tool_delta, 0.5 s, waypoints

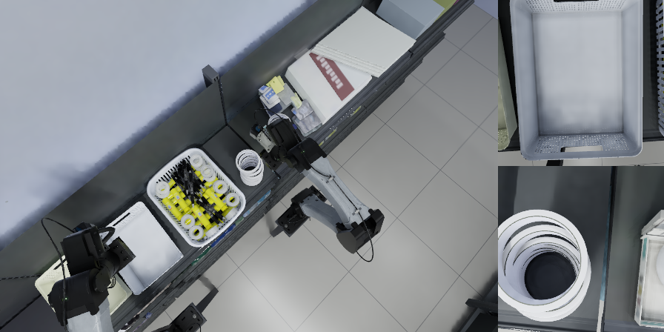R 63 890 328, -36 88 30, 66 2 75, 31. L -356 792 3, -21 94 26, 77 0 64, 53. Camera 1083, 0 95 30, 100 0 0

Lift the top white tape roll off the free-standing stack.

R497499513500500501499 L505498494502503495499
